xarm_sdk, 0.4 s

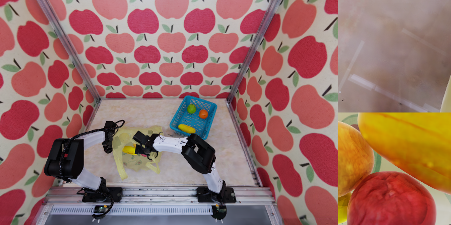R 233 94 53, 24 28 -93, -2 -95 -30, 93. L 276 310 19, 17 8 -98, 49 -87 1, 5. Camera -129 -59 879, 64 1 -77, 0 -100 -1
right.set_servo_cartesian([233.1, 94.0, 53.2, -162.3, -12.7, -5.1])
right.set_gripper_position(844)
left.set_servo_cartesian([276.2, 309.5, 18.6, 179.4, -10.7, 29.2])
left.set_gripper_position(44)

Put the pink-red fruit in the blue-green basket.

right.set_servo_cartesian([245.5, 104.3, 44.2, -160.1, -13.8, -6.1])
right.set_gripper_position(847)
left.set_servo_cartesian([276.1, 309.6, 18.3, 179.5, -10.7, 29.3])
left.set_gripper_position(19)
